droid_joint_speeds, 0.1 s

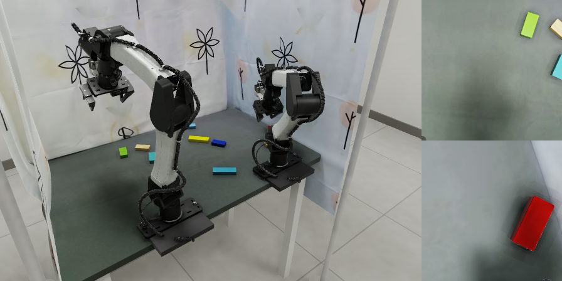R joints -28 51 34 -47 1 -11, 185 -335 98, 38 -23 -90, -32 -94 10, 55. L joints 12 77 97 -84 6 12, 272 273 303, 44 -1 -90, -1 -100 1, 94. Camera -703 601 762, 69 -51 -52, -60 -80 0

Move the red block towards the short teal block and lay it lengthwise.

[-0.18, -0.08, -0.45, 0.45, 0.04, -0.03, 0.47, 0.00, 0.00, 0.00, 0.00, 0.00, 0.00, 0.00]
